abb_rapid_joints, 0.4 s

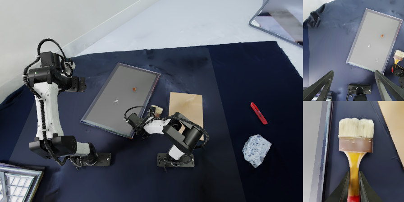R joints 54 85 33 -25 32 70, 214 -85 19, 54 -16 -83, -32 -95 -2, 22. L joints 14 78 98 -83 6 11, 279 278 309, 46 1 -89, 1 -100 0, 94. Camera -187 -98 956, 52 0 -86, 1 -100 0
T_ROB_R: MoveAbsJ [54.2,85.5,32.8,-25.0,32.2,69.9], vmax, fine, tool0;
T_ROB_R: g_MoveTo 22.3;
T_ROB_L: MoveAbsJ [13.5,77.9,98.1,-83.4,5.8,11.4], vmax, fine, tool0;
T_ROB_L: g_MoveTo 94.0;

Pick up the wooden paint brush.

T_ROB_R: MoveAbsJ [54.2,85.0,32.6,-26.6,33.1,70.2], vmax, fine, tool0;
T_ROB_R: g_MoveTo 0.0;
